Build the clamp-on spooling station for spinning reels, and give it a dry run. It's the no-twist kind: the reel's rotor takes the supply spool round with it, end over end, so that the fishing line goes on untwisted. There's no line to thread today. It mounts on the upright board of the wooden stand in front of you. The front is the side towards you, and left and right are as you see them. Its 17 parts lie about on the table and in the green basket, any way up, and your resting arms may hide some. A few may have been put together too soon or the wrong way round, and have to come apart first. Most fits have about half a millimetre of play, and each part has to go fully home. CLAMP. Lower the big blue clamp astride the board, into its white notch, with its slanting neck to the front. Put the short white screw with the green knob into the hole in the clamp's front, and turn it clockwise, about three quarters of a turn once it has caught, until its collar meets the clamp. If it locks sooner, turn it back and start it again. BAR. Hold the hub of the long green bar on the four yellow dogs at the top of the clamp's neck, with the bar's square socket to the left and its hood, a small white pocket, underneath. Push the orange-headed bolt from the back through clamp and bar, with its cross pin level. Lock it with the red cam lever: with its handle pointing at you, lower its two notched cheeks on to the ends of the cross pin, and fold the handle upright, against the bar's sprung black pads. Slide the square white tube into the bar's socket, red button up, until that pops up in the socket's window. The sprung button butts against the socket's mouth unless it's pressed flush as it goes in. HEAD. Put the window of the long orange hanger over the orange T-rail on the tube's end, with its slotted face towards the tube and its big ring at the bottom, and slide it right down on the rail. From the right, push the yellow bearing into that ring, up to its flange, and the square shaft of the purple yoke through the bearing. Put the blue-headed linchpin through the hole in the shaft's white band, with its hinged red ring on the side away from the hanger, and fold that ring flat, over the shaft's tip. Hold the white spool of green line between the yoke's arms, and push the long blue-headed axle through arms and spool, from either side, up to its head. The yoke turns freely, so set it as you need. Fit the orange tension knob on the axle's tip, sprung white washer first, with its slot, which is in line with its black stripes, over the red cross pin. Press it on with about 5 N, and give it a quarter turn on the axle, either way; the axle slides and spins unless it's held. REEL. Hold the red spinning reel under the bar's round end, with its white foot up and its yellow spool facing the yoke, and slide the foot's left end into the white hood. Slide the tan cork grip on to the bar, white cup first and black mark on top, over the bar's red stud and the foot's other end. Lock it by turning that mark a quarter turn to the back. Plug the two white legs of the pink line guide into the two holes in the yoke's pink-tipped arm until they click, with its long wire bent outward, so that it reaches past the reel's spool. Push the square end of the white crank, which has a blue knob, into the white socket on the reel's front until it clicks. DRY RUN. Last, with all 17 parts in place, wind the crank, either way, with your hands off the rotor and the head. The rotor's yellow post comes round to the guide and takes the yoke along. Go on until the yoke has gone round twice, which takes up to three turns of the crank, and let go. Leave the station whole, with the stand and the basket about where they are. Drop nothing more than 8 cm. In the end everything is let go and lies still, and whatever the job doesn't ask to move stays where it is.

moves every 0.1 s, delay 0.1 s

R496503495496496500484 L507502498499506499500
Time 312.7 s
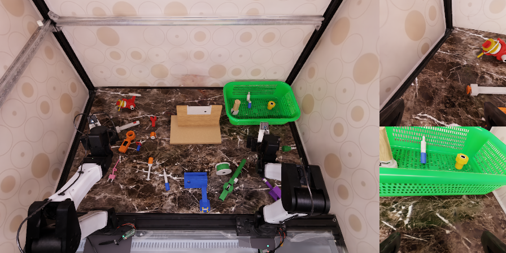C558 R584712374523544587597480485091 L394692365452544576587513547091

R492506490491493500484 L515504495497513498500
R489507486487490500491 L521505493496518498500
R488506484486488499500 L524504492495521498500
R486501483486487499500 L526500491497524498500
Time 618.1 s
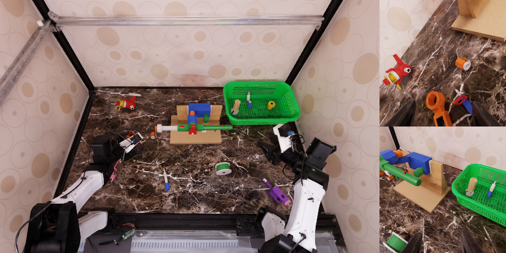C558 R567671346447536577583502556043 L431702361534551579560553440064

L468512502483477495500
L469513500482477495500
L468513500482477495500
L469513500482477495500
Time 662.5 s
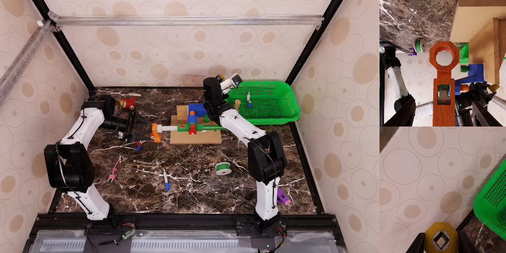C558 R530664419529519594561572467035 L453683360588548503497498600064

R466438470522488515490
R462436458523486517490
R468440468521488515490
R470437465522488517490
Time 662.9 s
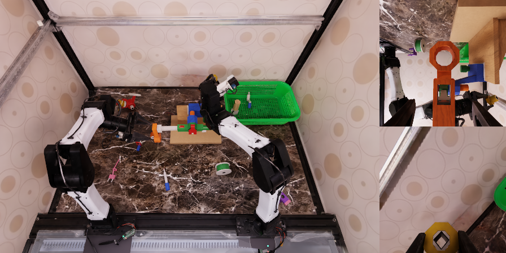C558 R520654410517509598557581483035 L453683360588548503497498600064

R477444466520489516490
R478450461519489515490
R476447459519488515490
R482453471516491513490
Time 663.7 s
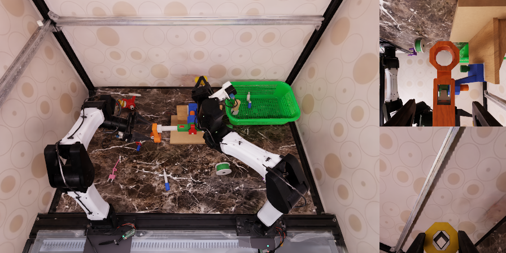C558 R509640391498490600544589509035 L453683360588548503497498600064

R474473454510485509490
R475479455509485508490
R482480469507489507490
R482486471506489506490
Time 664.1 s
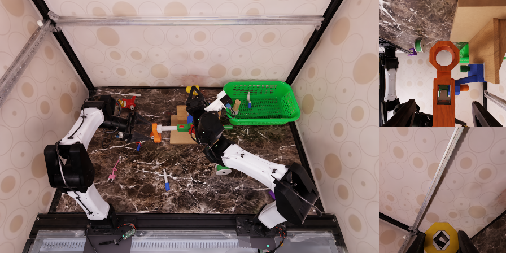C558 R500639377484486598539590519035 L453683360588548503497498600064

R480491470504489506490
R476496465503487505490
R474499464502486506490
R476501466501486507490
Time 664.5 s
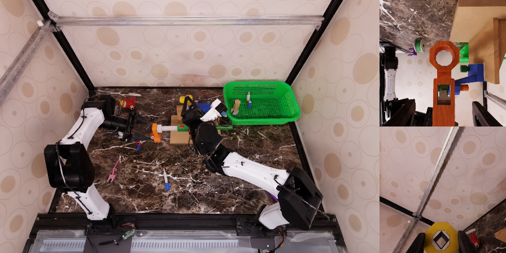C558 R495644370475489596539590521035 L453683360588548503497498600064

R481499473501488508490
R481502474500489508490
R480504474499488508490
R483500477499490508490
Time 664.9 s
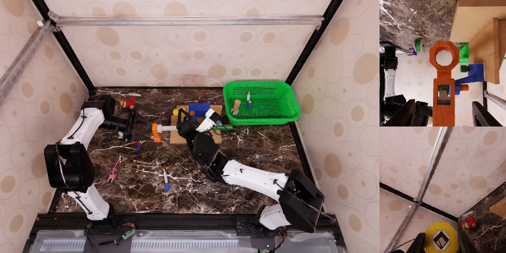C558 R489651362465493593538590521035 L453683360588548503497498600064

R483503479498490508490
R482507480496491507490
R484507482496492507490
R483512481495491506490
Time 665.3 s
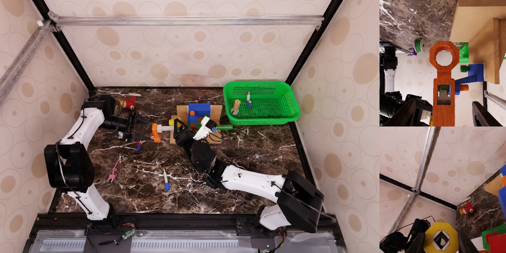C558 R485659356457499591536591518035 L453683360588548503497498600064

R482519481493491505490
R484515484494493504490
R483518481493492504490
R482522479492492504490
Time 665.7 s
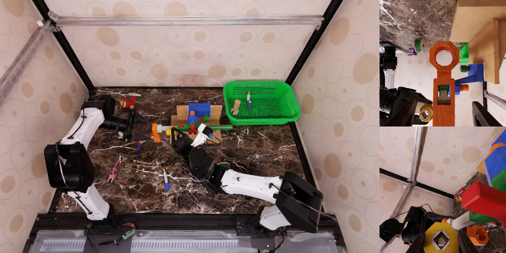C558 R482666350451505587534593514035 L453683360588548503497498600064

R485519483494493504490
R485522481493493504490
R485524480491493504490
R485520481492493504490
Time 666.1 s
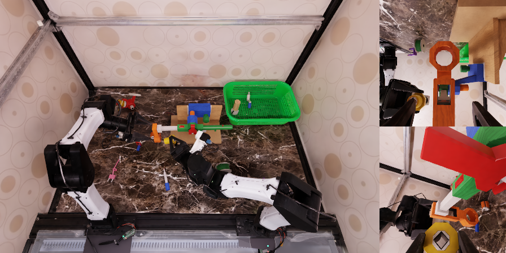C558 R480674345446512584534594509035 L453683360588548503497498600064

R485523479491493504490
R486527477490493503490
R487525478491493503490
R488528476489493504490
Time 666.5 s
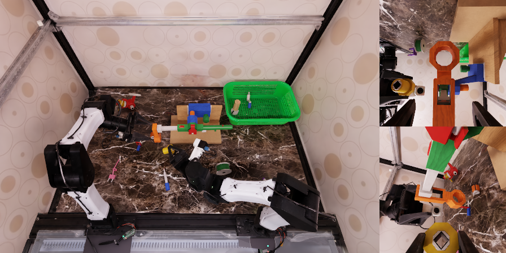C558 R478683339442520579534594502036 L453683360588548503497498600064

R489528475488494506490
R489522478489495507490
R490523481488496509490
R492522486486498512490
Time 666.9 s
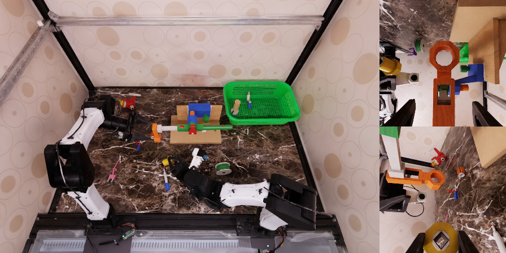C558 R477694332438529573535594493036 L453683360588548503497498600064

R493512505488502515490
R492499523491506517490
R490486534495508518490
R492479543498510518490
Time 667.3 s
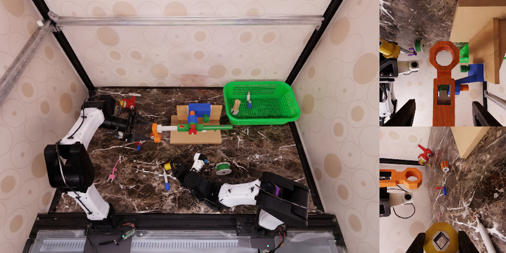C558 R479703333439535571530593479036 L453683360588548503497498600064

R490475544500510518490
R491475542501509517490
R492477540501508516490
R492479537502507514490
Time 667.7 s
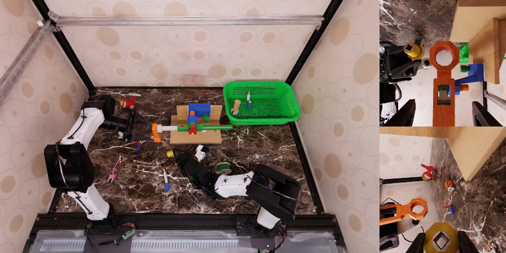C558 R481702346445532577518595473036 L453683360588548503497498600064

R492479535502506514490
R491481525503504512490
R489481522503504510490
R487483521504504509490
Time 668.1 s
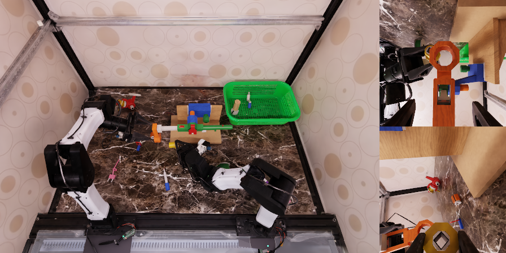C558 R482701355449530580510595471036 L453683360588548503497498600064

R486483523504504509490
R485485518504503508490
R484485512504502507490
R482483508504501507490
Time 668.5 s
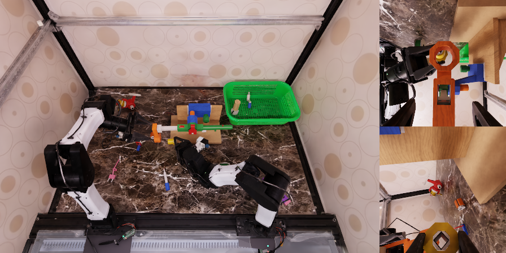C558 R480701359450529582508595471036 L453683360588548503497498600064

R482483506504501506490
R483484506504501506490
R482487504504501505490
R483488503503501505490
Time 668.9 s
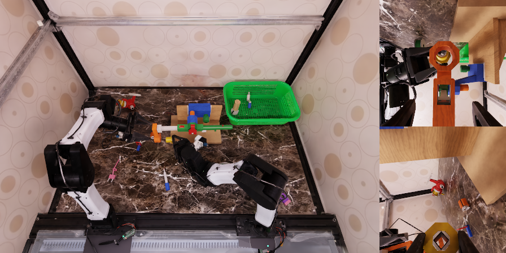C558 R478700361450528582507596472036 L453683360588548503497498600064

R486488503503501505490
R489487504503501505490
R490488504503501504490
R490488504503501504490
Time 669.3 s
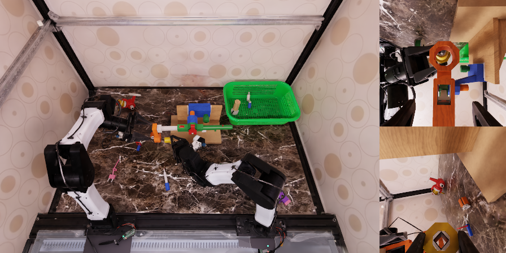C558 R476700360450528582507596472036 L453683360588548503497498600064

R490488504503501504490
R491490503503501504490
R495493501502501503490
R498496501
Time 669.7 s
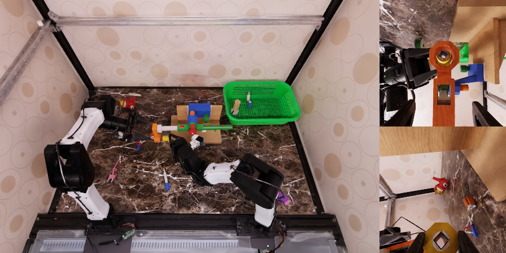C558 R474698361450525583505596474036 L453683360588548503497498600064

R499496501
R499496501
R499498501
hold
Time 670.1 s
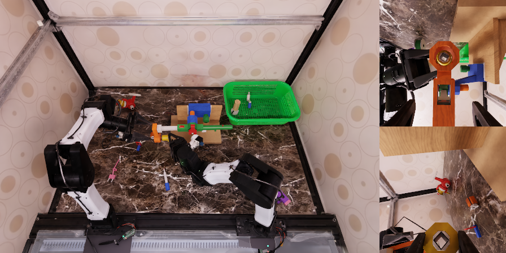C558 R474697361450523583503597475036 L453683360588548503497498600064

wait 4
R498498499500499501490
R495496499501498502490
R495496499
R494496499
R495499498
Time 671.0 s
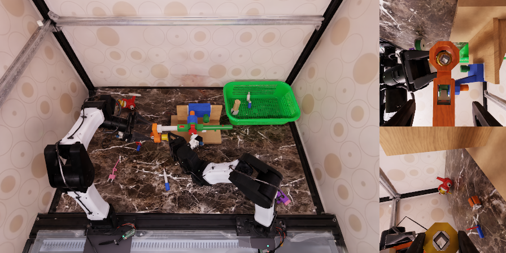C558 R473697362450522584502597475036 L453683360588548503497498600064

R496502498500499499490
R497503498
R498502498
hold
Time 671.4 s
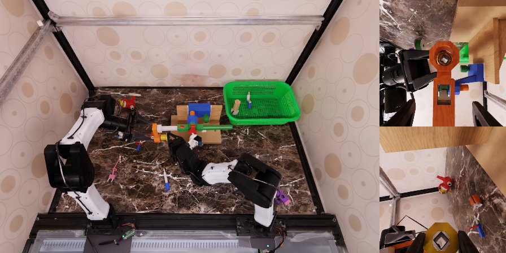C558 R472697362449522583501597475036 L453683360588548503497498600064

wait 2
R498502499
R497503499499500498490
R496504499
R497504499
R498504500
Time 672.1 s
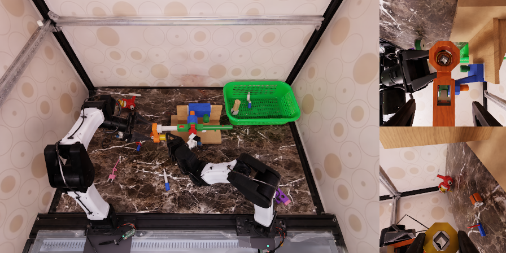C558 R471696361449522583502597476036 L453683360588548503497498600064

R498503500
R499502500
R499502499
R500502499
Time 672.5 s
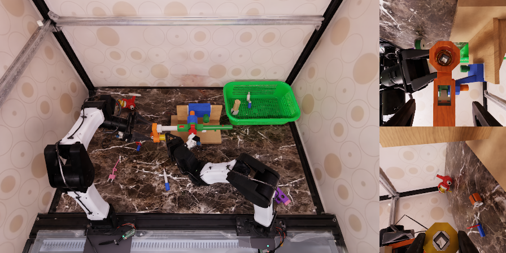C558 R471697361449522583502597475036 L453683360588548503497498600064

R500502499
R500502500
R500502500
R500502500
R500502499
hold
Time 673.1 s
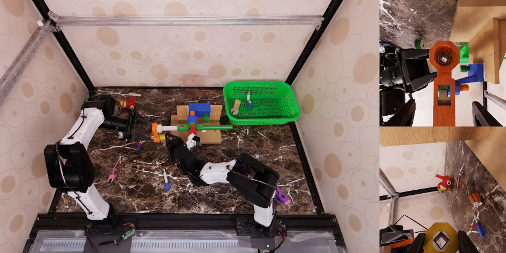C558 R470697361449523583503597475036 L453683360588548503497498600064

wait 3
R498502500499500500507
R495502499
R493502499
R491502499
